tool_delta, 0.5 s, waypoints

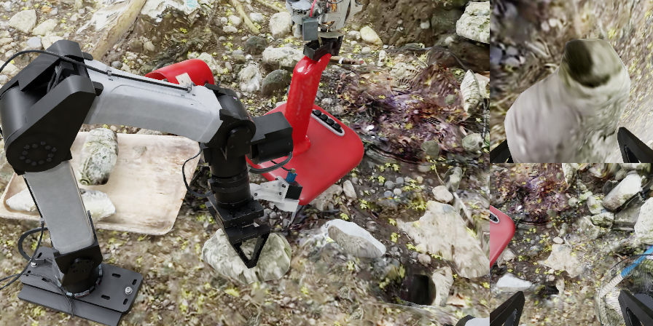R 419 486 440, 12 88 46, 96 1 -27, 95. L -7 719 387, 12 89 -43, 35 -45 -82, 89. Camera 779, 0 79 62, 100 0 0

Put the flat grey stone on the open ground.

R500500500 L502508510491501503459
